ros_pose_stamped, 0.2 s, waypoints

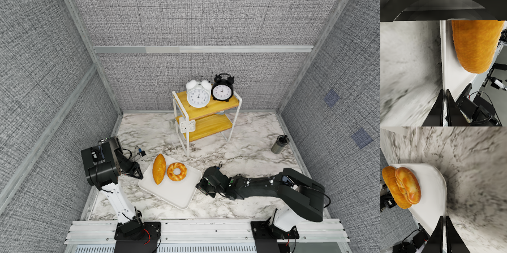R 190 30 28, 28 59 -75, -33 -68 -66, 6. L 239 332 35, -28 -58 -76, -34 -68 65, 6. Camera -120 72 880, 64 0 -77, -1 -100 0
right_pose: {position: {x: 0.1903, y: 0.0301, z: 0.0276}, orientation: {x: -0.913, y: 0.209, z: -0.074, w: 0.343}}
right_gripper: {position: 0.0057}
left_pose: {position: {x: 0.2389, y: 0.3315, z: 0.0350}, orientation: {x: 0.913, y: -0.215, z: -0.076, w: 0.338}}
left_gripper: {position: 0.0061}

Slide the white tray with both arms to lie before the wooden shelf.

right_pose: {position: {x: 0.1896, y: 0.0057, z: 0.0232}, orientation: {x: -0.919, y: 0.193, z: -0.068, w: 0.336}}
right_gripper: {position: 0.0000}
left_pose: {position: {x: 0.2281, y: 0.3171, z: 0.0303}, orientation: {x: 0.919, y: -0.193, z: -0.075, w: 0.335}}
left_gripper: {position: 0.0000}
